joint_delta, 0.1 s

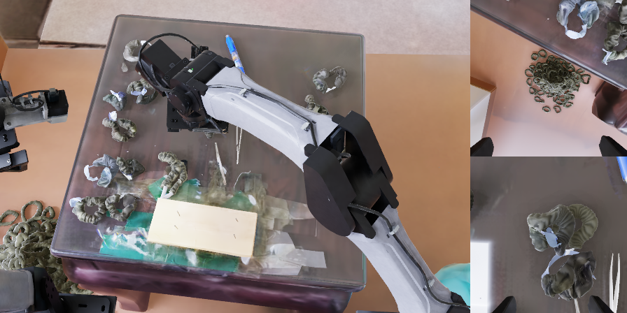R joints 52 139 126 -60 17 47, 367 85 65, 38 3 -93, 4 -100 -2, 61. L joints 14 80 71 -72 2 81, 252 372 159, 13 0 -99, -91 -39 -12, 92. Camera -88 -7 843, 44 3 -90, 5 -100 0

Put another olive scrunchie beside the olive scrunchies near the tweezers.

R511514541467539522501 L500500500500500500501
